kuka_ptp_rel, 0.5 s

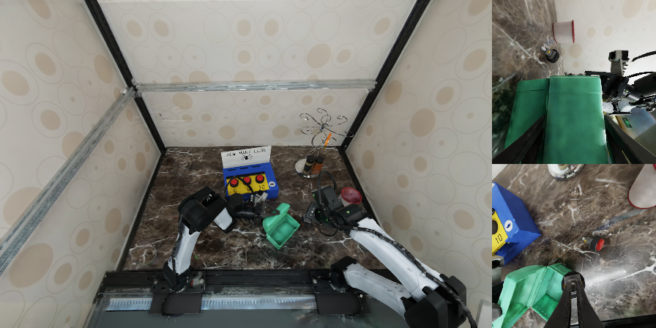R joints 25 54 42 -50 9 49, 223 -230 143, 49 5 -87, -38 -89 -27, 7. L joints -41 124 41 78 56 -84, 230 -80 105, -12 -99 -5, -5 -4 100, 76. Camera -135 40 883, 65 1 -76, 0 -100 -1

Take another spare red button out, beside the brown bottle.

R: PTP_REL {A1 -17.61, A2 16.57, A3 9.93, A4 0.27, A5 -17.45, A6 -8.95}
R: GRIP(0.0)
L: PTP_REL {A1 -2.21, A2 -9.24, A3 0.79, A4 -22.72, A5 -3.75, A6 16.91}
L: GRIP(65.9)
